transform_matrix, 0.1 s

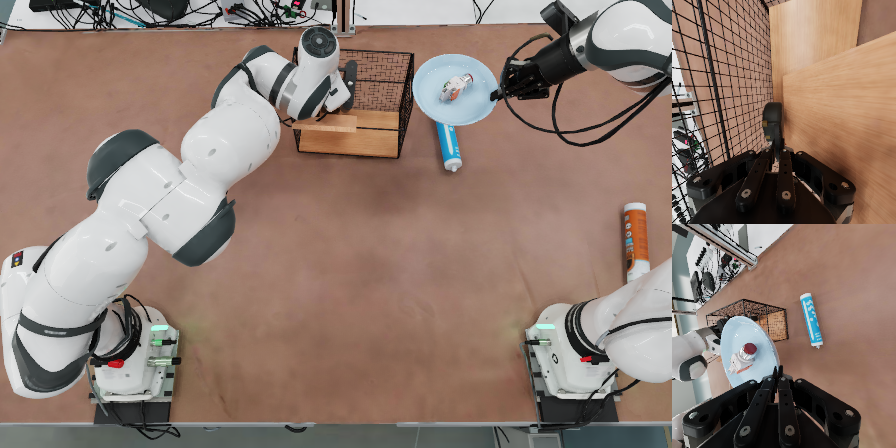R 465 -315 322, 10 53 -84, -15 -83 -54, 4. L 625 86 95, 30 7 -95, -95 12 -29, 9. Camera -89 22 1038, 35 1 -94, -1 -100 -1
right matrix: 0.983 -0.153 0.101 0.465 -0.183 -0.828 0.529 -0.315 0.002 -0.539 -0.843 0.322; gripper: 0.004
left matrix: -0.096 -0.948 0.303 0.625 -0.990 0.124 0.073 0.086 -0.107 -0.293 -0.950 0.095; gripper: 0.009

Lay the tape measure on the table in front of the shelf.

right matrix: 0.983 -0.154 0.100 0.465 -0.183 -0.829 0.529 -0.315 0.002 -0.538 -0.843 0.322; gripper: 0.000
left matrix: -0.096 -0.948 0.304 0.624 -0.990 0.124 0.073 0.083 -0.107 -0.293 -0.950 0.097; gripper: 0.000
